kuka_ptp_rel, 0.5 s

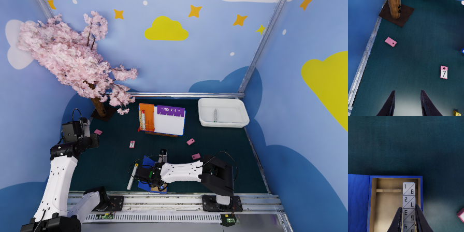R joints 78 104 68 -49 32 80, 159 -2 58, 53 -6 -84, -8 -100 2, 16. L joints 12 55 55 -49 1 1, 264 364 211, 65 13 -75, 19 -98 0, 35. Camera -135 -51 894, 63 -1 -78, 0 -100 1

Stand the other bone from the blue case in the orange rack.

R: PTP_REL {A1 -0.87, A2 0.27, A3 0.70, A4 0.73, A5 -1.30, A6 -0.79}
R: GRIP(0.0)
L: GRIP(35.5)
